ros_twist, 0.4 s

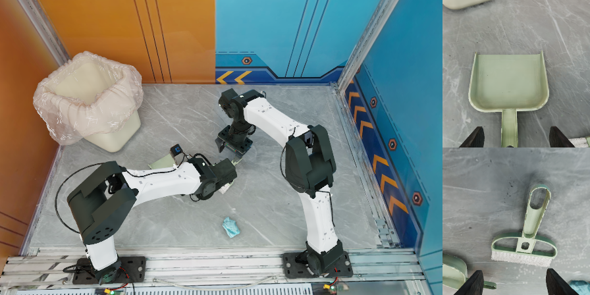R 346 -52 78, -13 23 -96, -63 -77 -10, 58. L 282 101 83, 62 41 -67, 56 -83 2, 59. Camera -110 1 851, 53 -3 -85, -3 -100 2

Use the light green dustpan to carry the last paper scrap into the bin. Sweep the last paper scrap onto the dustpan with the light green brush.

right_twist: {linear: {x: -0.006, y: 0.003, z: -0.007}, angular: {x: 0.01, y: 0.06, z: -0.05}}
right_gripper: {position: 0.058}
left_twist: {linear: {x: -0.012, y: -0.011, z: -0.024}, angular: {x: 0.00, y: -0.02, z: 0.03}}
left_gripper: {position: 0.058}
